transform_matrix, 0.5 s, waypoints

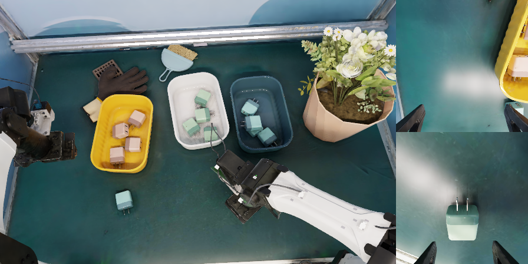R 187 -101 59, -2 0 -100, 63 -77 -1, 63. L 323 389 139, 12 3 -99, 8 -100 -2, 92. Camera 73 20 847, 38 0 -92, -5 -100 -2
right matrix: 0.774 0.633 -0.018 0.187 0.633 -0.774 -0.003 -0.101 -0.015 -0.009 -1.000 0.059; gripper: 0.063
left matrix: 0.989 0.083 0.121 0.323 0.079 -0.996 0.033 0.389 0.124 -0.023 -0.992 0.139; gripper: 0.092

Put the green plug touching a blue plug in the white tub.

right matrix: 0.777 0.630 -0.013 0.188 0.630 -0.777 -0.006 -0.096 -0.014 -0.003 -1.000 0.014; gripper: 0.064
left matrix: 0.989 0.082 0.121 0.323 0.079 -0.996 0.034 0.389 0.123 -0.024 -0.992 0.139; gripper: 0.093
